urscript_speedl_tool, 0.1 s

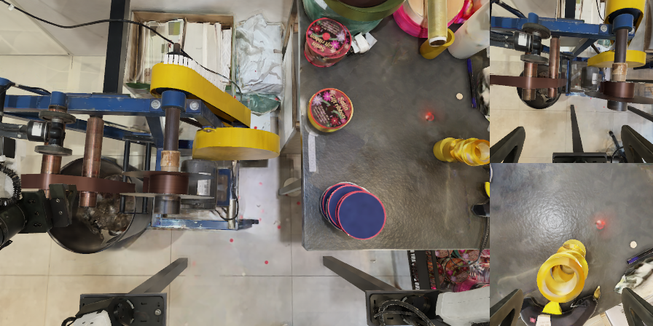R 518 687 135, -35 91 21, 42 -5 90, 94. L -342 590 36, 1 90 43, 100 -3 4, 94. Camera 843, 0 99 14, 100 0 0

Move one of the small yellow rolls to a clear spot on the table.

speedl(in_tool([-0.012, 0.015, 0.014, 0.07, 0.00, -0.08]), a=5) # right
rq_move(0) # right
speedl(in_tool([0.000, 0.000, 0.000, 0.00, 0.00, 0.00]), a=5) # left
rq_move(0) # left
